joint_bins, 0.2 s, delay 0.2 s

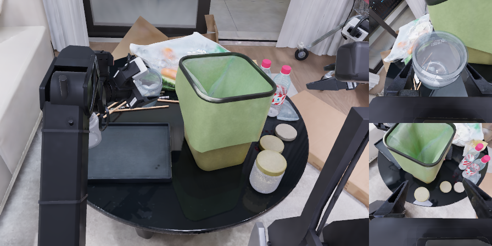R joints 13 99 -86 19 24 -22, 423 -152 365, 55 59 -59, 74 -68 0, 100. L joints 4 129 -70 -41 -48 43, 539 254 232, 67 -67 -32, -73 -53 -43, 75. Camera -130 191 719, 73 -5 -68, -1 -100 6

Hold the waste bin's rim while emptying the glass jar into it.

123 125 130 130 138 121 254 126 140 131 120 134 104 132
